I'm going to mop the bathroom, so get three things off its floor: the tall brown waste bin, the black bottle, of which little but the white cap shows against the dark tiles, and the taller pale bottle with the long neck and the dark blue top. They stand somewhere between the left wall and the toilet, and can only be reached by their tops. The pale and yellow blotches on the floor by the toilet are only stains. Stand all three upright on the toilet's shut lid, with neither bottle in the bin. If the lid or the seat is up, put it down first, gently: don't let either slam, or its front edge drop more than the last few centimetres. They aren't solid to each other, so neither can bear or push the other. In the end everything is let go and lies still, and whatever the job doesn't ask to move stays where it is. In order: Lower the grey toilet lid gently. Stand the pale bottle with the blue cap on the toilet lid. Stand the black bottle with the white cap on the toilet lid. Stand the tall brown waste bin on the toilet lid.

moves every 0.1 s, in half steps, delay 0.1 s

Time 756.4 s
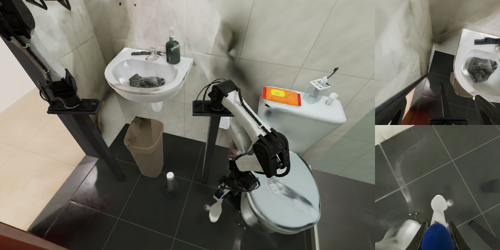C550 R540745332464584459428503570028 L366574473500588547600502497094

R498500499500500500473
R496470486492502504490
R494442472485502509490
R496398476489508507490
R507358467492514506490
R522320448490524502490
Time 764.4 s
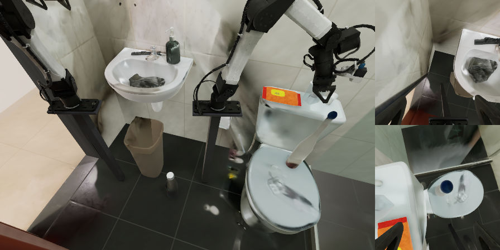C550 R636624393542585470452492412093 L366574473500588547600502497094

R306504551445442571500
R305506543443430573500
R308504537443422573500
R307502528447414575500
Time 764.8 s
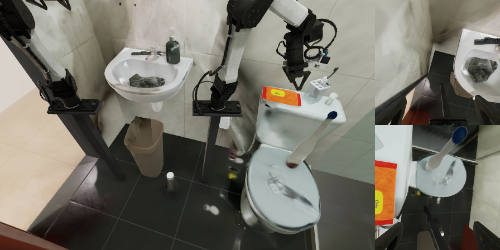C550 R610624407528589463488466407093 L366574473500588547600502497094

R308502524449408575500
R308502517454404576500
R308502511457402578500
R306502504463400581500
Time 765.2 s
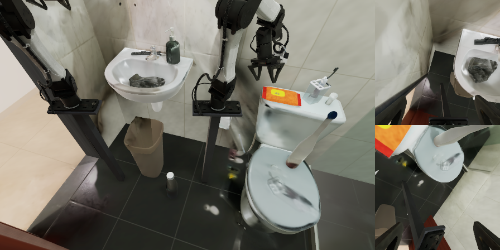C550 R586626416521588458536453419093 L366574473500588547600502497094

R302502499466400583500
R301504488470398584500
R302504478472396585500
R306504463473392584500
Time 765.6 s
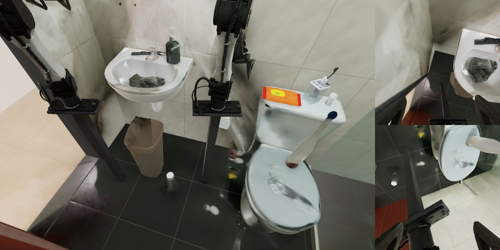C550 R553629425515590460590471467093 L366574473500588547600502497094

R311504454474386582500
R322510440475384578500
R335514433476382574500
R349528429481380567500
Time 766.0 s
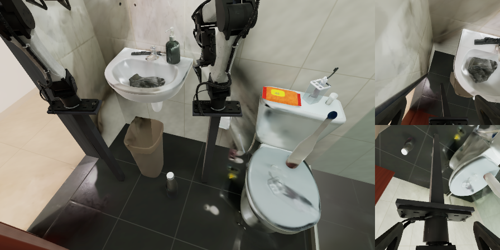C550 R523632423508592462595505532093 L366574473500588547600502497094

R359540429487376564500
R374562420487374554500
R388580416488374547500
R410602414489384532500
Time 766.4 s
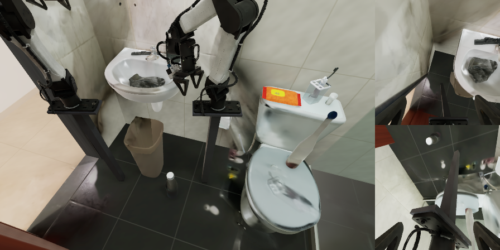C550 R500639412507593465548528583093 L366574473500588547600502497094

R428612418493396525500
R441630424496410517496
R448642431499420514500
R454656439501430514500
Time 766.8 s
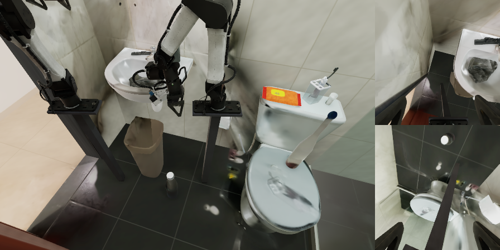C550 R489657399517594469495532595091 L366574473500588547600502497094

R456664449505436517500
R460672457508444519500
R462676464508450522500
R457676467508456528500
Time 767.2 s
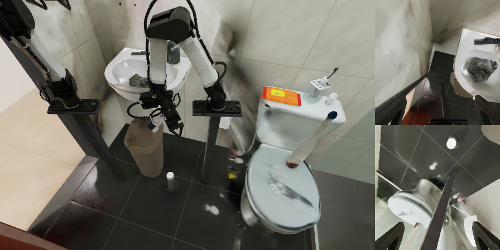C550 R485682389523594477465530589090 L366574473500588547600502497094

R447676470506460533500
R448678468505462538500
R456678469504464539500
R463678470504468542500
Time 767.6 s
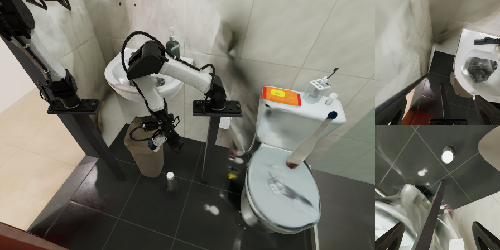C550 R480710384515597483446522581090 L366574473500588547600502497094

R467676471503470544500
R470668473501474540500
R472660474501478537500
R482624480501484524500
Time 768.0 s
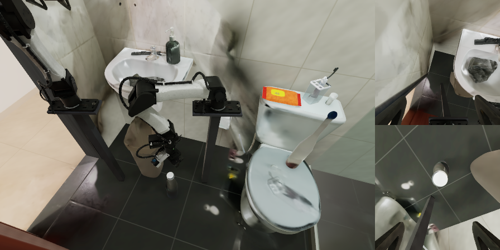C550 R476735380500599485435511575090 L366574473500588547600502497094

R494592488501488514500
R507550495502492504500
R517528498503494500500
R530518501504494495500
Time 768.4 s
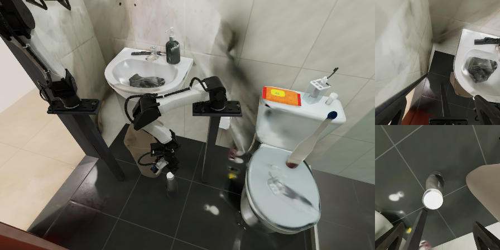C550 R470750377488598484431504572090 L366574473500588547600502497094

R537518505505494494500
R539518503505494494500
R539518503504494493500
R536516503502494494500
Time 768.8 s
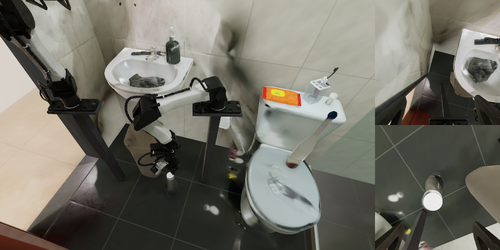C550 R471751376488598484430503571090 L366574473500588547600502497094

R523510503
R509504502
hold
hold
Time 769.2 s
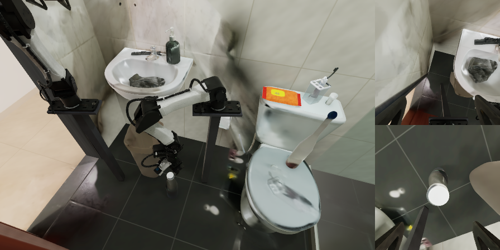C550 R475753377491598485429505571090 L366574473500588547600502497094

hold
hold
hold
R495514496
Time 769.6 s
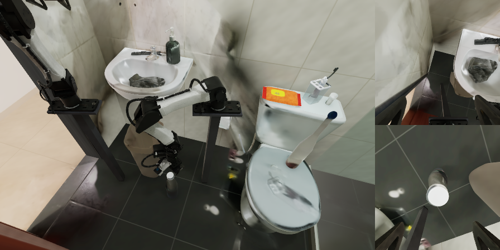C550 R474752377491598485429504570090 L366574473500588547600502497094

R492528491
R493560487
R499584486
R512584492504504493500
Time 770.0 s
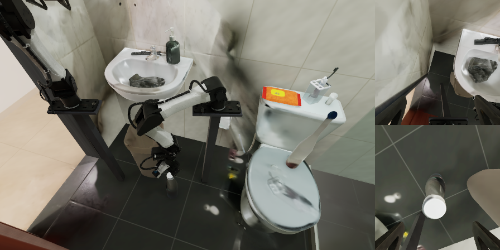C550 R470758374486598483427502568090 L366574473500588547600502497094

R524572499504506488500
R526550503503506487500
R522540505503506487500
R516524505503506490500
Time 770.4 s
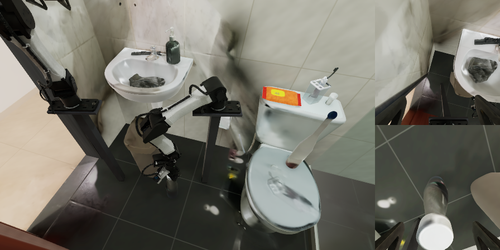C550 R470769372487598484426501568090 L366574473500588547600502497094

R516512505502506491500
R518504507502506491500
R518504507502506491500
R518504507502506491500
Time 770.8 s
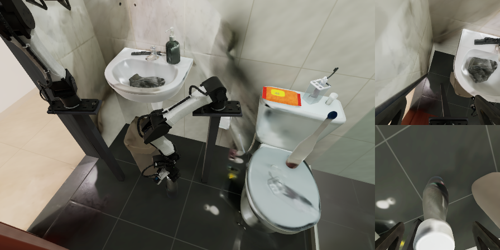C550 R470771372487598484426502568090 L366574473500588547600502497094

R518504507502506491500
R515504504501506493500
R510502503501504496500
R506502502
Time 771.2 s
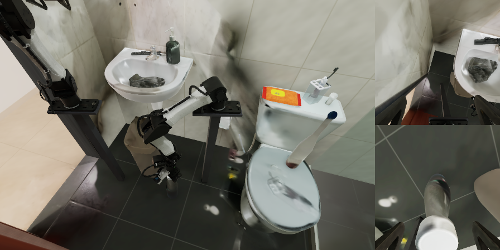C550 R471772373490598485428503569090 L366574473500588547600502497094

hold
hold
hold
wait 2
R497500500500500500460
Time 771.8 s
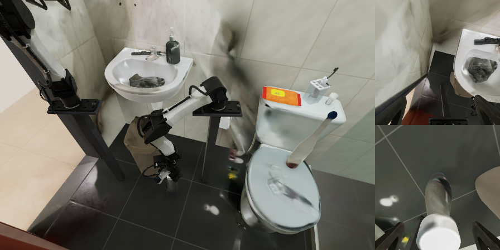C550 R472772373491598485429504570090 L366574473500588547600502497094

R497500500500500500460
R498498499500500500460
R500498500500500500460
R500498500500500500460
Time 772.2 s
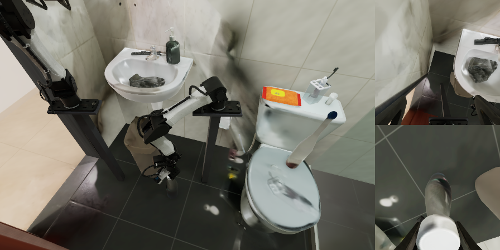C550 R472772373491598485429504570044 L366574473500588547600502497094

R497500500500500500460
R497500500500500500460
R491478495497500503490
R484458492496500505490
R480414496499498504490
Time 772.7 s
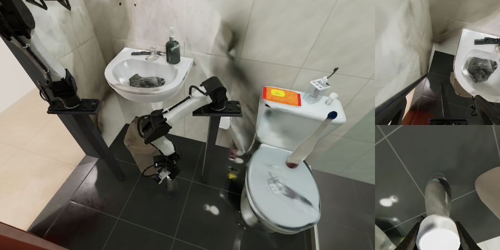C550 R472772373491598485429504570044 L366574473500588547600502497094

R466374498503498505490
R441336496501496511490
R414318492499498520490
R409310495495498525490
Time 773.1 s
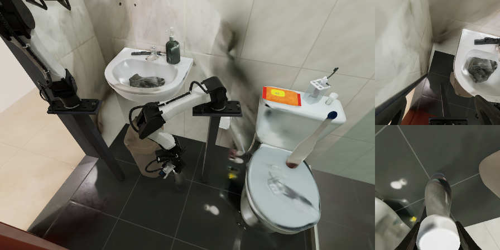C550 R482758377501600491429508570044 L366574473500588547600502497094

R421312502495502525490
R443316516495506519490
R465320523497508513490
R485322531498514509490
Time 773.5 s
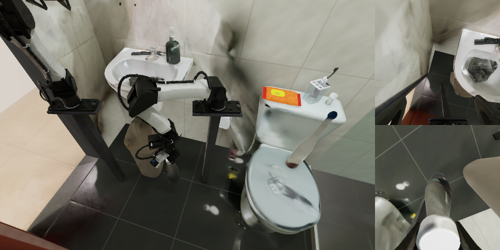C550 R474726378493599489430503572044 L366574473500588547600502497094

R495322537498516506490
R502328545497524503490
R505334551497532503490
R509344559499540502490
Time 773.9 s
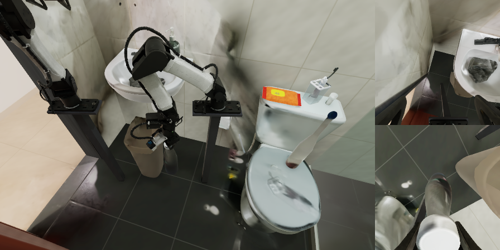C550 R474701383490599490436502577044 L366574473500588547600502497094

R517350565500546500490
R529356578500556497490
R537358587500564497490
R554372593498570496490
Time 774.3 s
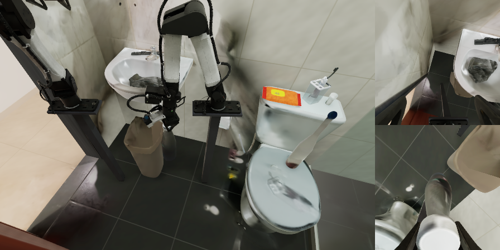C550 R474673396484598492459500591044 L366574473500588547600502497094

R566388593497572495490
R578414584494572492490
R580430576494570492490
R587442574495576493490
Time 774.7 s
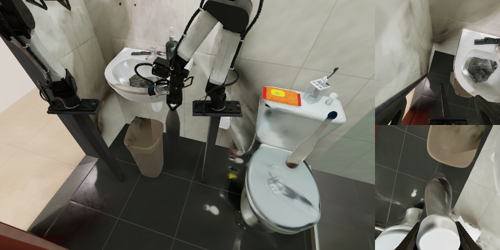C550 R480657411481598499493500600044 L366574473500588547600502497094

R588446579498580496490
R596452581502588501490
R604458582505590504490
R610466571507590504490
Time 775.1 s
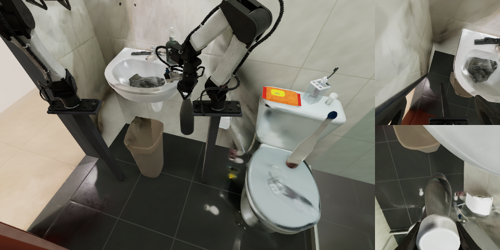C550 R500651426487599503544503590044 L366574473500588547600502497094

R615474558507586504490
R621482539506582502490
R622488527506580502490
R620492510504574501490
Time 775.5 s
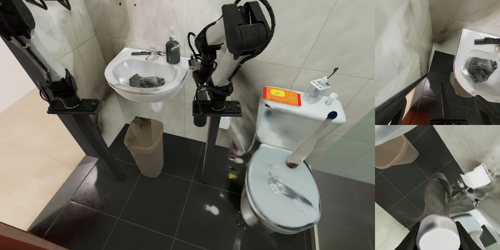C550 R521648435491599511584502554044 L366574473500588547600502497094

R621492503504570501490
R623492495506568499490
R625494489507566498490
R630496480508564496490
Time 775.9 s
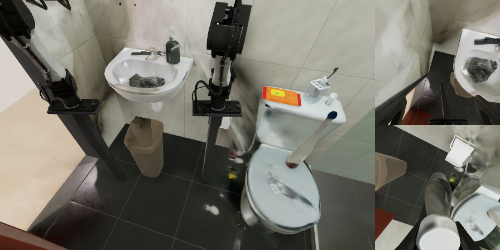C550 R543649433497599511600502508044 L366574473500588547600502497094

R639492482512562494490
R652488475515558491490
R668484472517556485490
R676482455517550483490
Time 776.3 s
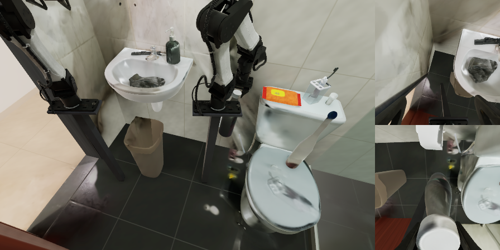C550 R559652423497600506595505470044 L366574473500588547600502497094

R674482438514544480490
R674486423512534479490
R669490413511528480490
R668500407509518479490
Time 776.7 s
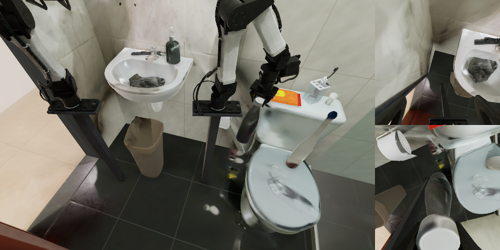C550 R586653408502600508578503437044 L366574473500588547600502497094

R671506407511510478490
R658524414506502477490
R645540420502496478490
R608548446499492479490
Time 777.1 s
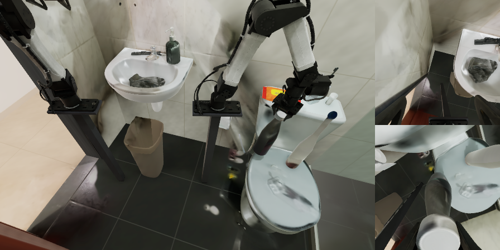C550 R604657393504600508570503429044 L366574473500588547600502497094

R579550464498490480490
R555536480500490482490
R547526487500492482490
R547518487500494482490
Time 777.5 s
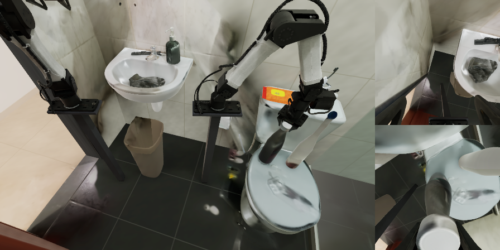C550 R613669387505600508572502430044 L366574473500588547600502497094

R546516488500496482490
R536508491500500484490
R525504495500502490490
R518506497499502494490
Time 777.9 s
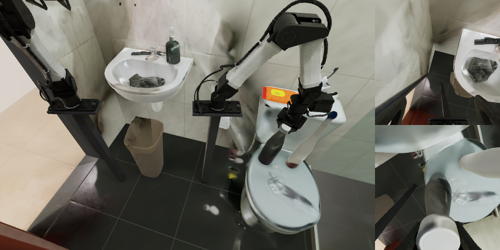C550 R613673387505600508573502431044 L366574473500588547600502497094

R511506499500504497490
R513506497
R514506496
R514506496
R514506496
R517506495
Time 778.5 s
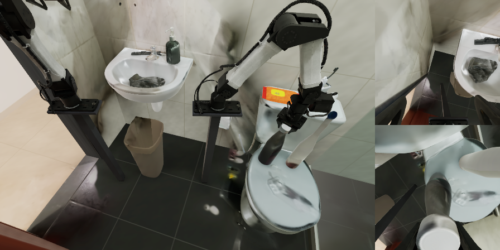C550 R613673387505600508572502431044 L366574473500588547600502497094

R517506495
R511506496
R510506498
R510506498
R510506498
R510506498
R508506496
R508506496
R508506496
R510506498
R510506498
R510506498
R510506498498500496540 L512512492493500499500
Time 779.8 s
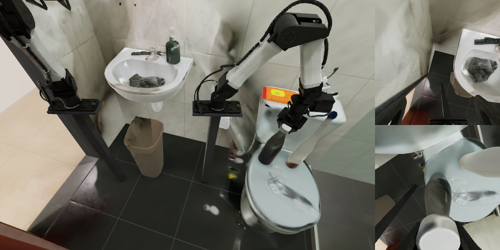C550 R614673387505600508572502430044 L366574473500588547600502497094

R508506496498500496540 L527522483487500500500
R508490496498500496540 L556550460471500504500
R505462497500500497514 L577576437455500507500
R501420496501500496509 L590594411443500516500
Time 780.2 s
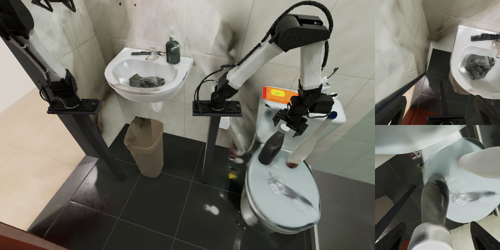C550 R614674386506600507571501430084 L370576473501590544600501494094

R498380493 L589600397440498523500
R499370494 L583602389442498533495
R498384496 L577604387445498543495
R487428497 L571604388455502551494
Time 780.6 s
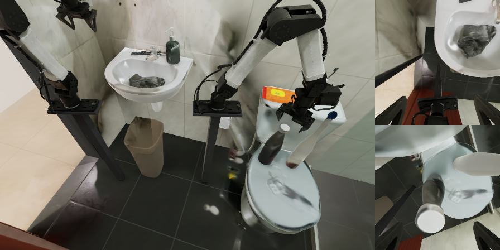C550 R616662386509599506571498430093 L393592459497599516598507480092

R476460498502498507500 L565600388465504556500
R478472498502498507500 L558596387482506557500
R487472497 L554592392494508557500
R493470496 L553594396512510551495
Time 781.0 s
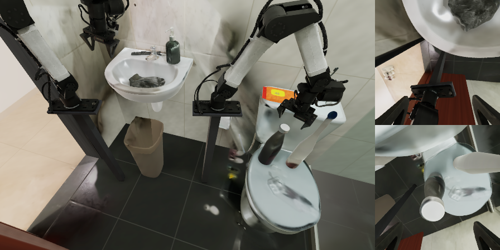C550 R615659386507600507571500430093 L408607443478597501592521466088

R495470496 L559596409527512543495
R498472496 L560604417543512530495
R503476497 L562608424554512519500
R503488500 L562618434564510503500
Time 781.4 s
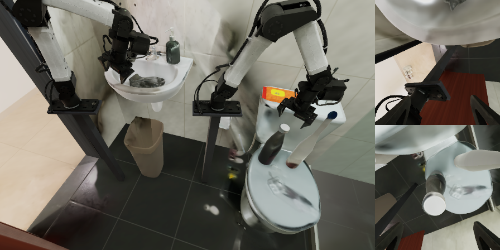C550 R614656386507600507571500430093 L422626422457589514576544452082

L564622444571510488500
R497502503 L558626460571508476500
L560628471569506466500
L553624486558504460495
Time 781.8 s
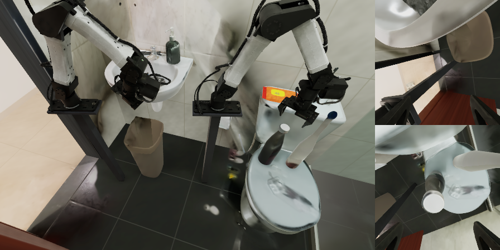C550 R614655385507600507572500431093 L433646408464582543572554457082

L549622494551504459495
L545630498542502454495
L545642498539500449500
L544654503530494444500
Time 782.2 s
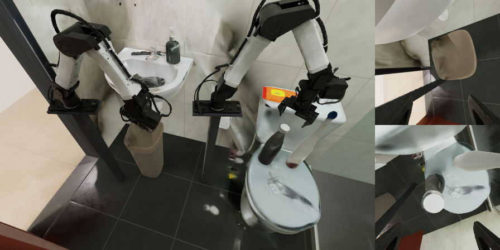C550 R614655385507600507572500431093 L441668403481577560581547465076

L543658507524490439500
L545660514515484435500
L550658518509482432500
L554648529504482438500
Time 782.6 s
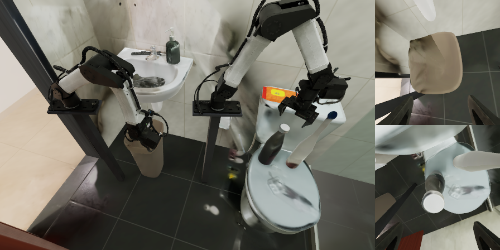C550 R614655385507600507572500431093 L444696403496575566591529472076

L553636543501484444500
L542596553504490460500
L530562558507492475500
L520526542510498488500
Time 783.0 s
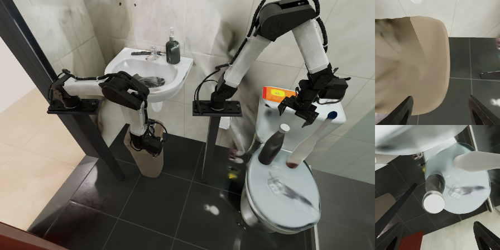C550 R614655386507600507572500431093 L449718407509577563598505479076

L513508526512504494500
L498500519514506501500
L484500520515504507500
L479500522514504509500
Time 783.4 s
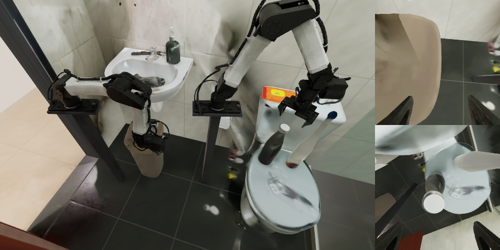C550 R614655386507599507572500431093 L454720408514577562598498480076

L477500522514504509500
L476500519514502509500
L480500515509502508500
L487498510506500505500
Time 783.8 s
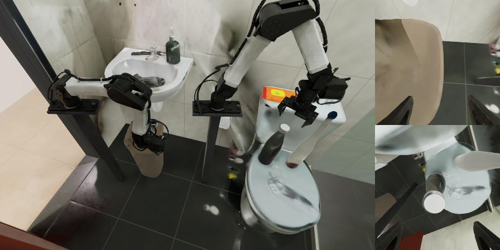C550 R614655386507600507572500431093 L453720410514575565598500479076

L491498505
L492498504
L490500502
L492500501
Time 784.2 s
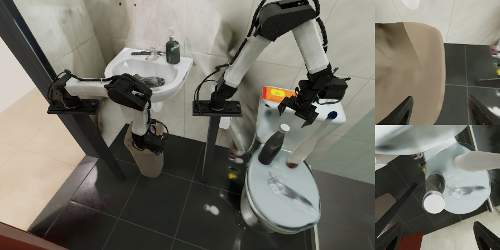C550 R614655386507599507572500431093 L453720411514573566598501479076

L494500501
L494500501
hold
hold
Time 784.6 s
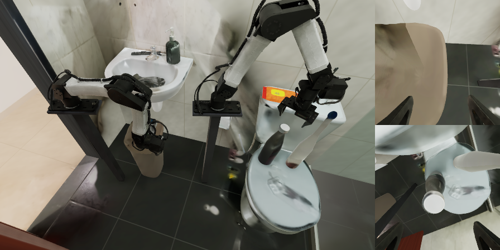C550 R614655386507599507572500431093 L452720411513573567598503479076

hold
L506514508
L510526519498502499500
L514552540
L527570556498504496500
L538568552496506492500
L546556542498506490500
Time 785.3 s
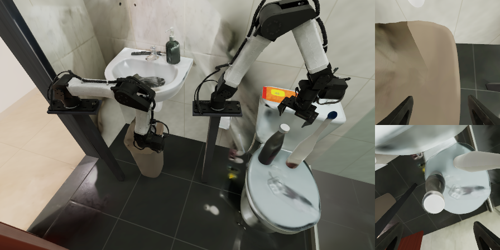C550 R614655386507599507572500431093 L449728419508573568598507480076

L549538525496508489500
L551530516497508487500
L543516507497506487500
L533510501496506489500
